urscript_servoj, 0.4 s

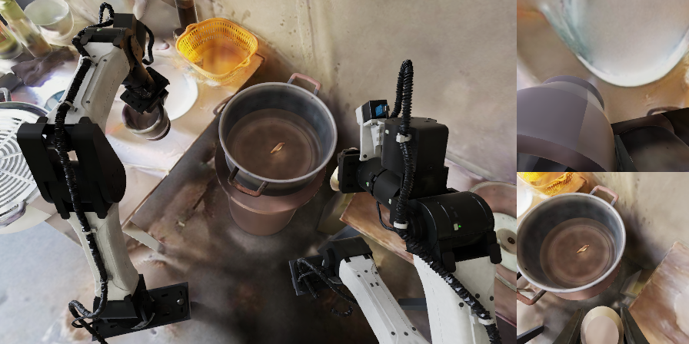R joints -2 36 60 -69 2 3, 178 -241 260, 70 -6 -71, -9 -100 0, 33. L joints -10 127 118 -68 3 -52, 474 140 121, 21 -9 -97, 65 -73 21, 21. Camera -28 4 727, 40 -13 -91, -20 -98 5
servoj([-0.0274, 0.6335, 1.0437, -1.2030, 0.0430, 0.0457]) # right
rq_move(164) # right
servoj([-0.1699, 2.2105, 2.0551, -1.1918, 0.0512, -0.9098]) # left
rq_move(199) # left

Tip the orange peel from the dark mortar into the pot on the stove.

rq_move(255) # right
servoj([-0.1527, 2.2500, 2.0160, -1.3592, -0.0007, -0.8993]) # left
rq_move(255) # left
